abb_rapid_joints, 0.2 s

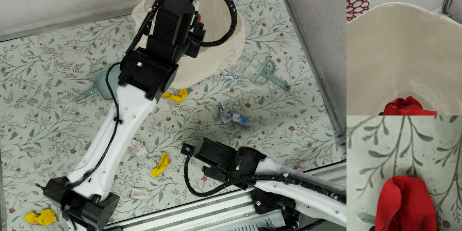R joints 49 85 40 -38 -2 -6, 158 -111 14, 9 13 -99, 83 -56 0, 39. L joints -40 134 135 -34 -2 -2, 497 -114 254, 67 -52 -53, -61 -79 0, 32. Camera 180 12 741, 20 -6 -98, -24 -97 1
T_ROB_R: MoveAbsJ [49.1,85.3,40.0,-37.8,-2.3,-5.6], vmax, fine, tool0;
T_ROB_R: g_MoveTo 39.1;
T_ROB_L: MoveAbsJ [-40.2,133.7,134.8,-33.5,-2.2,-2.2], vmax, fine, tool0;
T_ROB_L: g_MoveTo 31.9;

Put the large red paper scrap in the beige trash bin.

T_ROB_R: MoveAbsJ [48.5,81.7,44.7,-46.1,-2.1,-5.7], vmax, fine, tool0;
T_ROB_R: g_MoveTo 36.3;
T_ROB_L: MoveAbsJ [-39.9,134.1,138.1,-29.9,-0.4,-1.2], vmax, fine, tool0;
T_ROB_L: g_MoveTo 71.3;
